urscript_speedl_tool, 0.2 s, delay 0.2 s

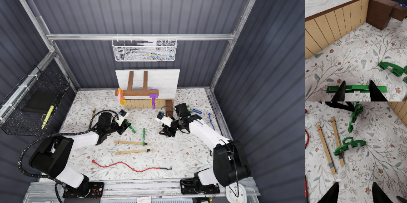R 55 760 416, -66 73 18, 36 9 93, 49. L -163 798 486, 61 51 61, 71 0 -71, 33. Camera 891, 0 77 64, 100 0 0

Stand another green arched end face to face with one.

speedl(in_tool([0.000, 0.000, 0.000, 0.00, 0.00, 0.00]), a=5) # right
rq_move(117) # right
speedl(in_tool([-0.041, 0.230, -0.040, -0.75, -0.02, 0.41]), a=5) # left
rq_move(255) # left
